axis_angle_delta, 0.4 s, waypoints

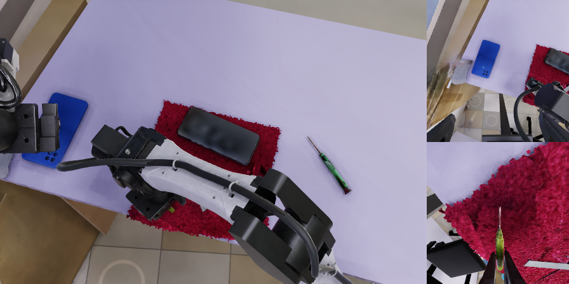R 225 91 38, -3 -4 -100, 72 -70 1, 8. L 280 274 300, 46 -1 -89, -1 -100 0, 92. Camera -6 2 946, 36 -1 -93, -2 -100 0

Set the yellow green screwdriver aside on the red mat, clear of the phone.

right position: 0.2 -3.8 4.0; rotation: 0.14 -0.09 0.99 8.0; gripper: 0.2
left position: 0.0 0.0 0.0
